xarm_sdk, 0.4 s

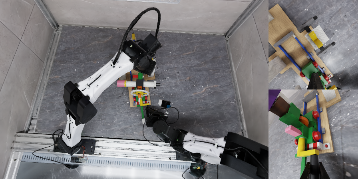R 199 -58 51, 75 46 -48, 14 -82 -56, 15. L 377 -26 164, 26 -23 -94, -43 -90 10, 0. Camera 23 20 829, 34 1 -94, 6 -100 1
right.set_servo_cartesian([199.1, -57.7, 50.8, -130.9, -42.7, -28.1])
right.set_gripper_position(134)
left.set_servo_cartesian([377.4, -25.7, 163.9, 173.8, -19.2, -23.5])
left.set_gripper_position(0)

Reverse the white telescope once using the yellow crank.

right.set_servo_cartesian([199.1, -57.9, 50.6, -130.8, -42.7, -28.2])
right.set_gripper_position(113)
left.set_servo_cartesian([378.5, -3.6, 162.0, 170.6, -15.7, -11.1])
